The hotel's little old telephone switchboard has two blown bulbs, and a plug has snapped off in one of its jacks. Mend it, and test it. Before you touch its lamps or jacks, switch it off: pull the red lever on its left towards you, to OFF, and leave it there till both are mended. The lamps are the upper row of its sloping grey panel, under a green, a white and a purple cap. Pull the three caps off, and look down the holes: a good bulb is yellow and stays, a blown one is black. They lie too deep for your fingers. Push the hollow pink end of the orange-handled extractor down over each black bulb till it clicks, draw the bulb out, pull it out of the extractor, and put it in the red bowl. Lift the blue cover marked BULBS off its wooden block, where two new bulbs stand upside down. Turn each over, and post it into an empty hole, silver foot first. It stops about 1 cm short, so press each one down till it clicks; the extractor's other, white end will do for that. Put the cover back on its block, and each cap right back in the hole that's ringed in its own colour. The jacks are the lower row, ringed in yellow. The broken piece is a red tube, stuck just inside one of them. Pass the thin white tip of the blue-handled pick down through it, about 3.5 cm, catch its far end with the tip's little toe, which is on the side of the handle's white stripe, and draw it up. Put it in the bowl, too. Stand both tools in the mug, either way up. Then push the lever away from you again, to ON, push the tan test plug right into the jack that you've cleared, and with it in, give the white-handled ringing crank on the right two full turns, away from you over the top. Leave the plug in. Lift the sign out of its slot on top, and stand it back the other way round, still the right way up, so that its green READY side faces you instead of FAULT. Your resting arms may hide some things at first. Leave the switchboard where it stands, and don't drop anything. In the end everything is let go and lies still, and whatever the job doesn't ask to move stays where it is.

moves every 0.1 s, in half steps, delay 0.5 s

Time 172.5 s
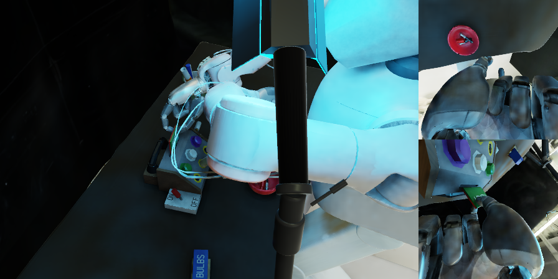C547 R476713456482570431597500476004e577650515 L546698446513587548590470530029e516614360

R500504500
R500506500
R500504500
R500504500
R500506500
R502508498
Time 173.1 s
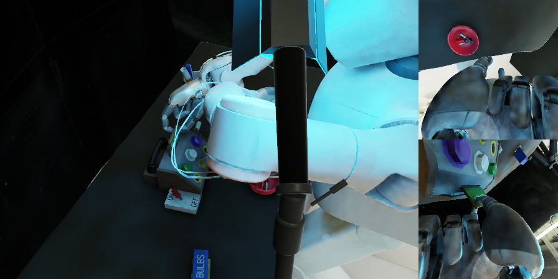C547 R476713456478573435596503472004e577649515 L546698446513587548590470530029e516614360

R502508498
R500508500
R500506500
R500506500
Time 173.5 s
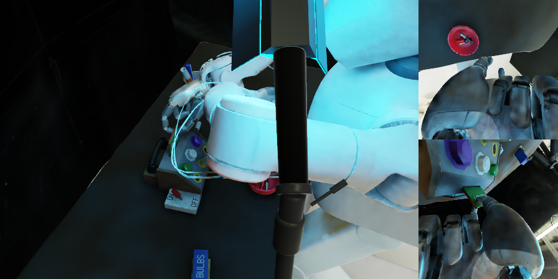C547 R476714456478573435596503472004e577650514 L546698446513587548590470530029e516614360

R500508500
R502508500
R502508502
R500510500
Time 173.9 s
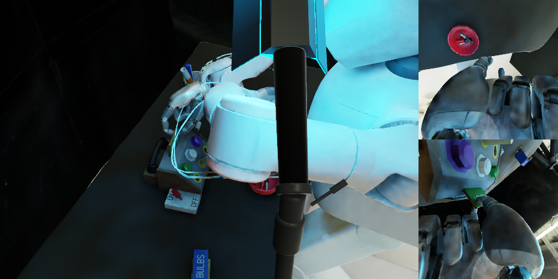C547 R476715456478572434596503472004e577650514 L546698446513587548590470530029e516614360

R500508500
hold
hold
hold
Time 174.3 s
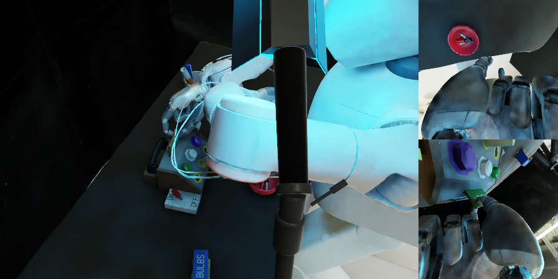C547 R476717456478572434596503472004e577651514 L546698446513587548590470530029e516614360

hold
R502502500500500500528
R502500500500500500528
R500500500500500500516
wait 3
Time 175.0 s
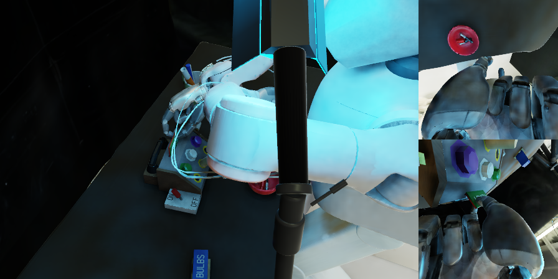C547 R476718456478573435596503472013e577651513 L546698446513587548590470530029e516614360

hold
hold
hold
R504484511
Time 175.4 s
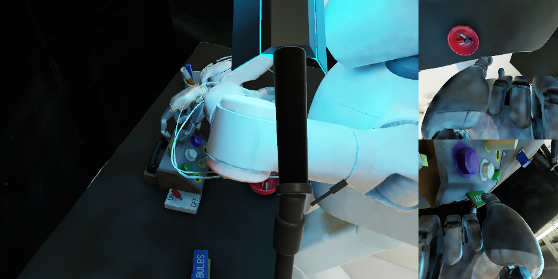C547 R476718456478573435596503472028e577651514 L546698446513587548590470530029e516614360

R507468521
R506462527
R508460528
R509456534
R511452536
R514446541
R514442543
R506466525
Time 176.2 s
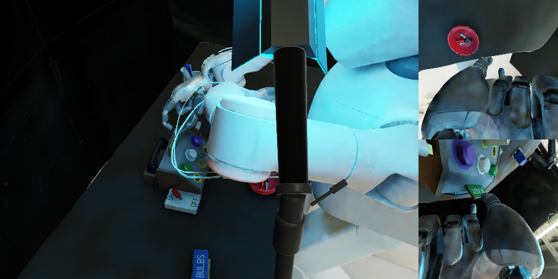C547 R478710461479573435596503472028e581647518 L546698446513587548590470530029e516614360

R501492506
hold
hold
hold
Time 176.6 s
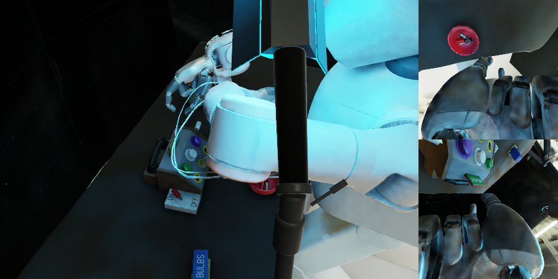C547 R480699469479573435596503472028e586642522 L546698446513587548590470530029e516614360

hold
hold
hold
hold
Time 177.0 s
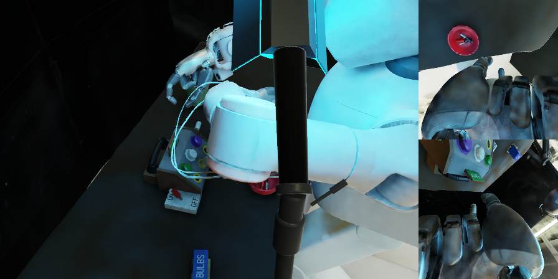C547 R480698470478573435596503472028e587640523 L546698446513587548590470530029e516614360

hold
hold
hold
hold
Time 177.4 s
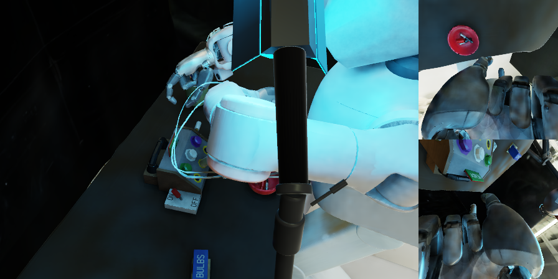C547 R481698470478573435596503472028e587640523 L546698446513587548590470530029e516614360

hold
hold
hold
hold
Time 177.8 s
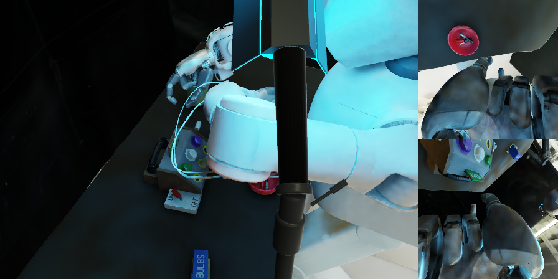C547 R481698470478573435596503472028e588640523 L546698446513587548590470530029e516614360

done
